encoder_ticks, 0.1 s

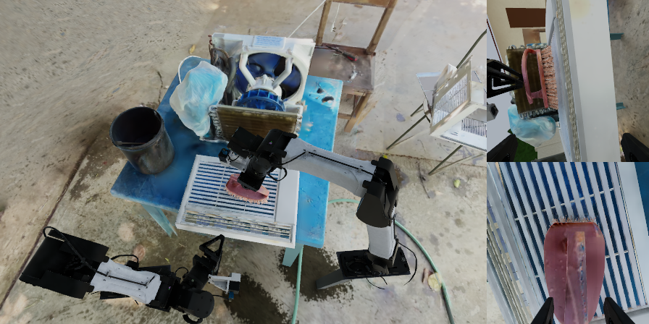R joints 56 116 107 -66 -1 -4, 253 0 150, 14 24 -96, 86 -50 0, 45. L joints -109 83 15 22 -68 48, 71 103 82, 79 -55 -26, -20 17 -97, 95. Camera -110 24 882, 51 -1 -86, -7 -100 -3
2681,3363,3271,1299,2035,1999,45,802,2994,2224,2303,1270,2590,95

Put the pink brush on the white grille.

2672,3166,3176,1285,2052,2049,46,802,2994,2224,2303,1270,2590,95
